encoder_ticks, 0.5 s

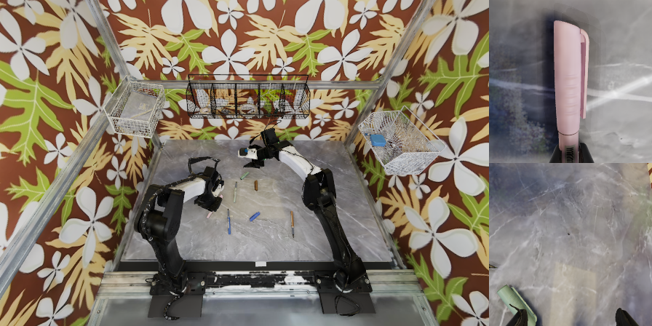R joints 26 148 135 -39 -33 -66, 529 47 102, 22 71 -66, 93 5 37, 59. L joints -16 104 60 -41 5 9, 308 205 16, 7 -10 -99, -43 -90 6, 10. Camera -119 67 884, 63 -1 -78, -1 -100 0
2339,3734,3588,1602,1668,1301,59,1869,3230,2729,1587,2106,2153,10

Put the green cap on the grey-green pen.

2334,3765,3576,1527,1661,1314,58,1880,3221,2724,1617,2083,2146,0
